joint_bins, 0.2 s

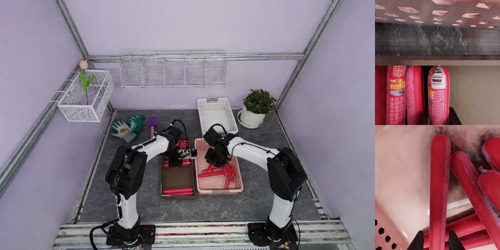R joints 37 108 77 -49 -2 63, 306 -68 44, 12 14 -98, -44 -88 -18, 28. L joints -26 110 74 -45 16 60, 317 97 26, 0 -31 -95, -100 -6 2, 19. Camera -113 67 870, 64 -1 -77, -2 -100 0

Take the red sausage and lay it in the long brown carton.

127 127 118 138 127 128 75 128 127 127 129 129 128 85
